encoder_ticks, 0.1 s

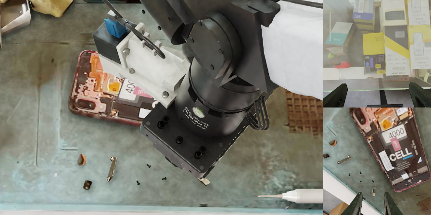R joints 32 104 70 -52 0 -16, 287 -132 46, 6 4 -100, 74 -67 2, 34. L joints 12 76 98 -84 7 11, 275 347 305, 47 -2 -88, -2 -100 1, 92. Camera 2 -4 700, 44 -15 -89, -7 -99 13
2408,3226,2844,1457,2047,1867,34,2181,2917,3161,1096,2123,2175,92

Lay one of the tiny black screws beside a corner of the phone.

2408,3224,2846,1458,2049,1866,28,2181,2917,3161,1096,2123,2175,92
